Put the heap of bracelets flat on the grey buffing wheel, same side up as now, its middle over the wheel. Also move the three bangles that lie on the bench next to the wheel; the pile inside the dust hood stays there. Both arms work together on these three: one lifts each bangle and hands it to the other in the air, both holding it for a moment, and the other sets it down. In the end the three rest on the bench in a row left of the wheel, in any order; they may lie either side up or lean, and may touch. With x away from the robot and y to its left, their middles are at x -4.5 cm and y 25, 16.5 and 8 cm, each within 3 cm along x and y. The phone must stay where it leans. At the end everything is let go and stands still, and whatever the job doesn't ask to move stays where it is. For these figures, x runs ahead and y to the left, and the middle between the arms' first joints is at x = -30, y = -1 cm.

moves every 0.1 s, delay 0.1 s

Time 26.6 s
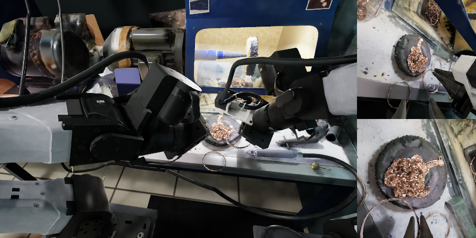C545 R533600331476584548554471579005 L508586320547566559576436511026

R475467514506508510500 L509488506502495496500
R479468515507505509500 L508488505503496496500
R483470514506503509500 L508491505502497497500
R485469514507501509500 L508494506502498497500
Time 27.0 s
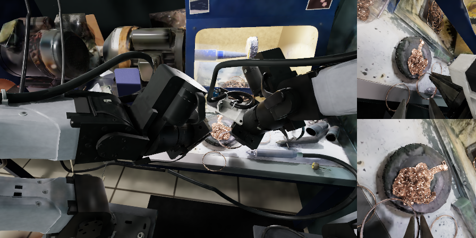C545 R531599331479585548560472575005 L509586321546565560575435513026

R485469514507499509500 L508497507502498498500
R485469513507498509500 L507498507
R484468513507498509500 L506502506
R484467514508498509500 L504501505
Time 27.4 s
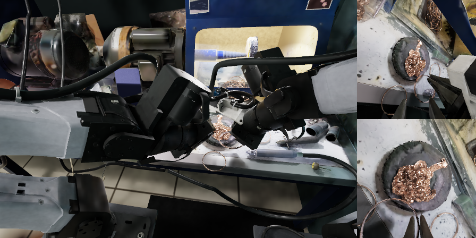C545 R531599330479586547561473575005 L511586322547564561574434512026

R484467515508498509500 L502501503
R484468515508498509500 L500500502
R484469515508498509500 L500500502
R484470515508497509500 L500500503
